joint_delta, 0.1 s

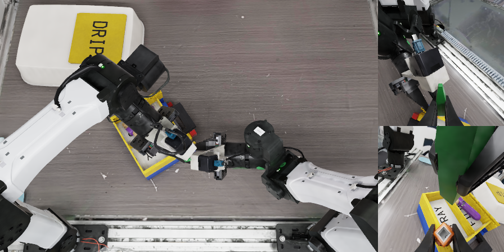R joints 43 84 22 43 -41 -36, 178 10 129, 9 97 -24, 92 1 39, 22. L joints -38 94 83 -77 50 92, 156 19 212, -45 -62 -64, -78 63 -6, 11. Camera -8 -7 851, 33 1 -94, 0 -100 -2

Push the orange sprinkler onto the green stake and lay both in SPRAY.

R503504516512489499478 L499501483525498506489
